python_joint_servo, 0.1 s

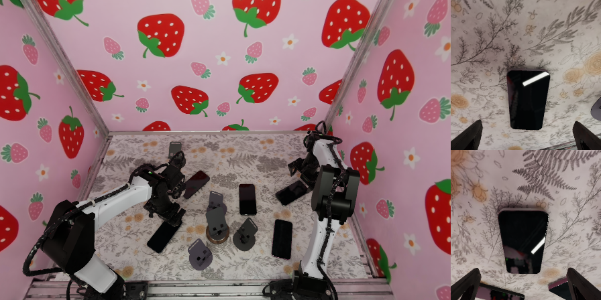R joints -11 123 101 -71 -3 47, 392 -377 77, -4 8 -100, -86 -51 0, 95. L joints -32 95 66 -61 -1 -1, 242 159 90, 0 1 -100, -51 -86 -1, 95. Camera -120 -61 917, 64 0 -77, -1 -100 -1
right.servo_j([-0.199, 2.146, 1.755, -1.239, -0.059, 0.818])
right.gripper.move(0.095)
left.servo_j([-0.561, 1.663, 1.154, -1.073, -0.014, -0.019])
left.gripper.move(0.095)

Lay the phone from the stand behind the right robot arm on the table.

right.servo_j([-0.193, 2.149, 1.754, -1.238, -0.058, 0.813])
right.gripper.move(0.096)
